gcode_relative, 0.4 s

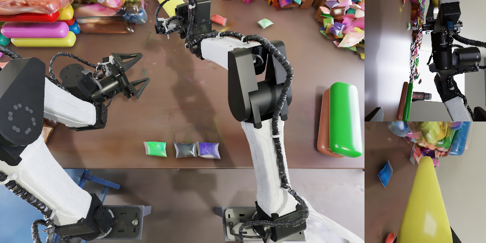R 681 15 157, 91 35 -20, 18 9 98, 33. L 425 128 142, 62 -79 -1, 9 5 99, 93. Camera 55 -1 549, 42 1 -91, 1 -100 0

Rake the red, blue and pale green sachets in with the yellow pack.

T1 G91 G1 X17.5 Y5.9 Z-13.8 A0.4 B-1.8 C-0.1 S0.0
T2 G91 G1 X0.0 Y0.0 Z0.0 A0.0 B0.0 C0.0 S94.0
